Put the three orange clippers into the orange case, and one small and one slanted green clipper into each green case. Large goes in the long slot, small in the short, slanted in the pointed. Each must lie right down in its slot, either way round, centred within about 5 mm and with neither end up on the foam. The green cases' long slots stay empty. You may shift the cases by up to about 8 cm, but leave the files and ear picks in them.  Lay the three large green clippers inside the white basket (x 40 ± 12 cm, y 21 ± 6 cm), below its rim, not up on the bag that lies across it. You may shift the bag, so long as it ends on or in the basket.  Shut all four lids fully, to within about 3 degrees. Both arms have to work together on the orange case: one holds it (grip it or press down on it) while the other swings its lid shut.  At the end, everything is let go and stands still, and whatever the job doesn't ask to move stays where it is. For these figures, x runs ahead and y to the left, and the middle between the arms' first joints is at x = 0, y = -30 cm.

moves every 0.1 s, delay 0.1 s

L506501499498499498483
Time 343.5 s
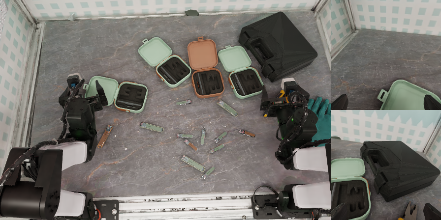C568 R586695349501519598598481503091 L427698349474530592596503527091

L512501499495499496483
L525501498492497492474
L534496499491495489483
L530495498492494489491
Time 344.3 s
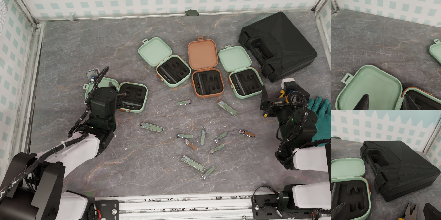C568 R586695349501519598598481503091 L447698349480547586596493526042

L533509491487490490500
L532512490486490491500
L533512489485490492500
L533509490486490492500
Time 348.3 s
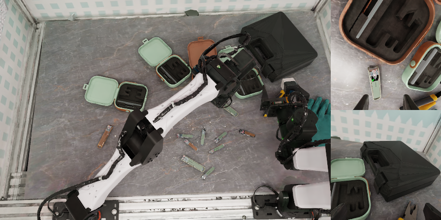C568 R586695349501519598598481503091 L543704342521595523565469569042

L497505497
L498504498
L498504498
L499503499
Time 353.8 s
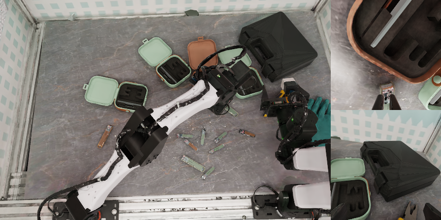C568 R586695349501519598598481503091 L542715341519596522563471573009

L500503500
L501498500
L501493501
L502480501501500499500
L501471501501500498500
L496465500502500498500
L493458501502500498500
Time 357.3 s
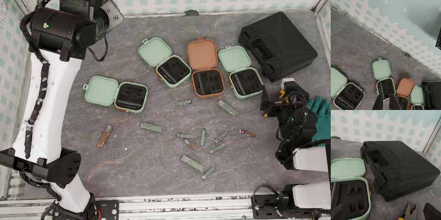C568 R586695349501519598598481503091 L458628361498567574583459539009

L448466480509498517500
L454469481508498516500
L460474483507498515500
L462477482506498515500
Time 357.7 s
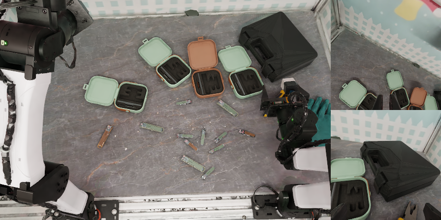C568 R586695349501519598598481503091 L443618354487560579587468538009

L461476480506497515500
L462474479506497515500
L461474478506496515500
L461476478505495515500
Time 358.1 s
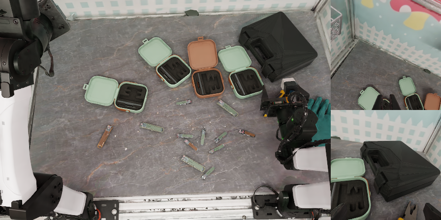C568 R586695349501519598598481503091 L433613348480556581589476539009

L461477478504494515500
L460478479503493515500
L459479479503493516500
L458476479504492515500
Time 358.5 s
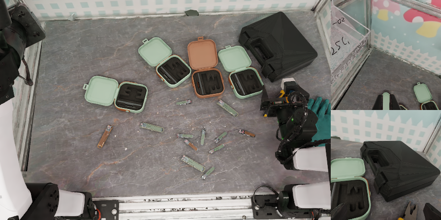C568 R586695349501519598598481503091 L421607340467550580589488544009

L456476481503491515500
L455478486503490514500
L456480491502490513500
L455485499501490511500
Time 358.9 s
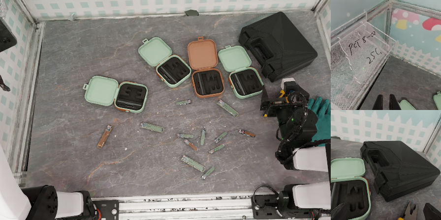C568 R586695349501519598598481503091 L407602334454545576585498553009

L454487506501489509500
L458492512501490507500
L457496514500490506500
L455497512500490505500
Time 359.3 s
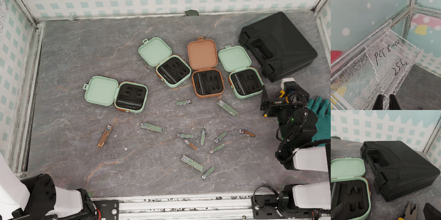C568 R586695349501519598598481503091 L394601333443544569578505562009

L460493509502491505500
L464502508499492503500
L467512508496492500500
L474509506497493500500
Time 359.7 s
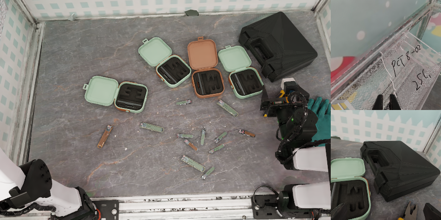C568 R586695349501519598598481503091 L383603335436546561572508569009

L481520505493494497500
L488526503491495496500
L491521501492496496500
L490522502493495496500
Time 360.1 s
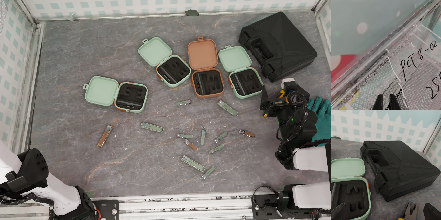C568 R586695349501519598598481503091 L378610336436554554570512571009

L490520503495495496500
L490519502495495496500
L490515502497496497500
L490514503497496498500
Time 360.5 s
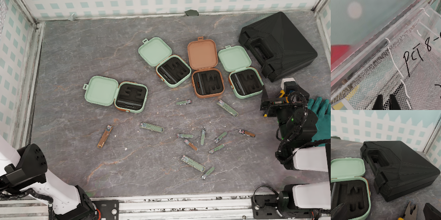C568 R586695349501519598598481503091 L377616337437561549569514571009

L491511503498496498500
L491511504498496498500
L491512505498496498500
L491509504499496499500
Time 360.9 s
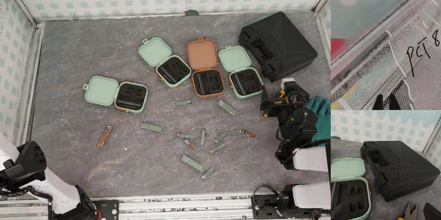C568 R586695349501519598598481503091 L377619337439564546569515571009

L492506503500497499500
L492506502500497500500
L491506503500497500500
L492505503501497500500
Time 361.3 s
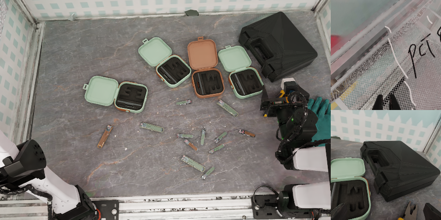C568 R586695349501519598598481503091 L376622337440567544568515571009

L492498502503497501500
L493498502503497501500
L493495503503497502500
L493495503503497502500
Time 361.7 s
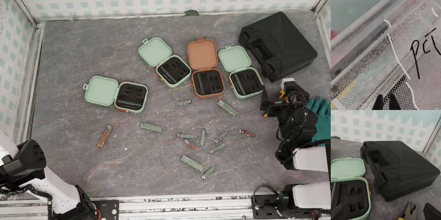C568 R586695349501519598598481503091 L376623337440568542568516571009

L493495502503498502500
L494496503503498501500
L496497503
L499499502
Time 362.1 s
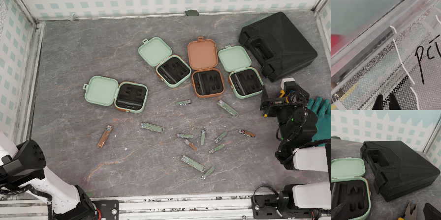C568 R586695349501519598598481503091 L375622337439566543567515573009

hold
hold
hold
hold
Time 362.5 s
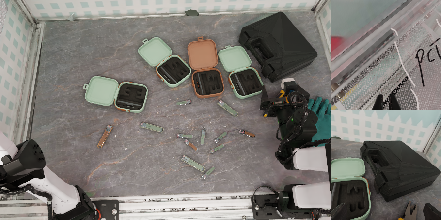C568 R586695349501519598598481503091 L374622338438566543566514574009

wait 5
L502496499501501501500
L502492499502501502500
L504481497505502505500
L506469494508503507500
L513458488513507507500
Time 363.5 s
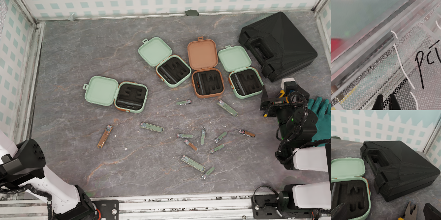C568 R586695349501519598598481503091 L374621338437565544566514574009

L521449482517510507500
L532451478519515505500
L540458480519519504500
L533472489514517503500
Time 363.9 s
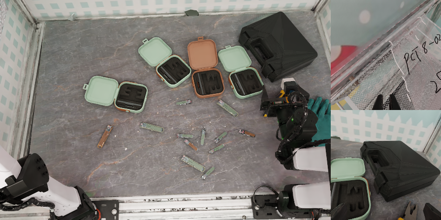C568 R586695349501519598598481503091 L380610333438554557571507570009

L535482498510518502500
L539489505506518501500
L542496505502518500500
L547497502501519500500
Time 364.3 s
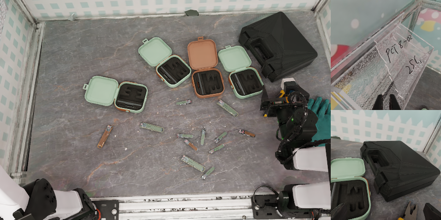C568 R586695349501519598598481503091 L390605330447548570580501560009

L548498496501518499500
L547501494499517499500
L546509497498515495500
L544519501495513491500
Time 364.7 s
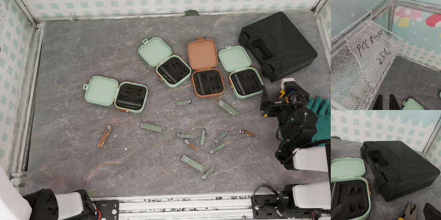C568 R586695349501519598598481503091 L404604332460546579589500546009

L542526503494511488500
L539530505492508486500
L536533506492505484500
L533533507492503483500
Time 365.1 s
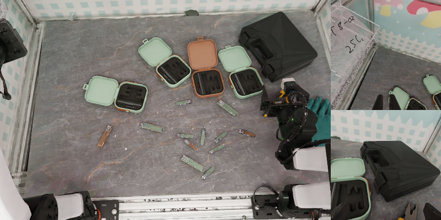C568 R586695349501519598598481503091 L416610335473554580593493536009

L531538509490501482506
L530539510489499481506
L528538509489499482500
L528541508488497483500
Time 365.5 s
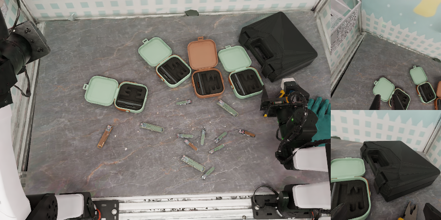C568 R586695349501519598598481503091 L425619339484563576591480536014

L528542506488496483500
L527539505489496484500
L526539503488495484506
L527539503488494485506
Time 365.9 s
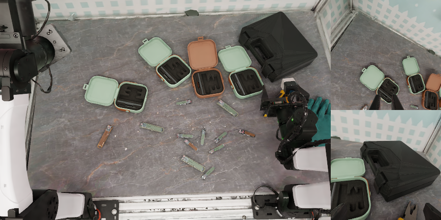C568 R586695349501519598598481503091 L432630342491571569587472541014

L527537502488494486500
L528540500487493486500
L528540499487492486500
L526538497487492487500
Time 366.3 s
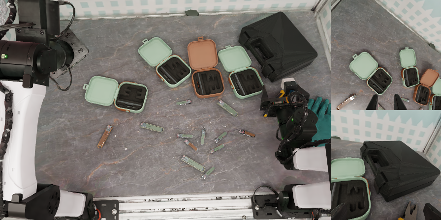C568 R586695349501519598598481503091 L441642344497580559579466551020

L527538495487492488506
L527539494486491489506
L526537492487491490500
L525538490486490491500
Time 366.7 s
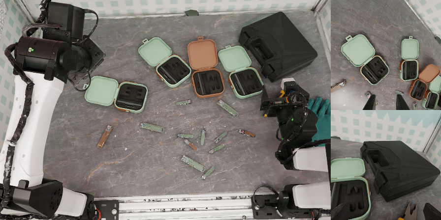C568 R586695349501519598598481503091 L449652343502587549571465561025

L525540487485490491500
L523536487486490492500
L523538485485490493505
L523539482485489494505
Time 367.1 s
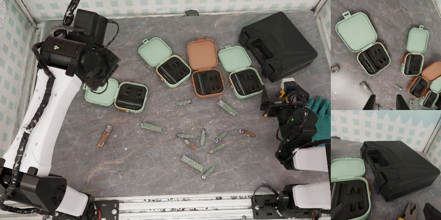C568 R586695349501519598598481503091 L457663341504592539563468571026

L520536481485489495500
L520537478484489496500
L519538477484487497500
L517536476485489498500
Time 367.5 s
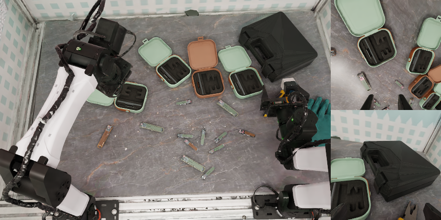C568 R586695349501519598598481503091 L464672338505596528554474580030

L516537473484488499506
L515537471484487500506
L513533472485488500500
L512534470484488501500
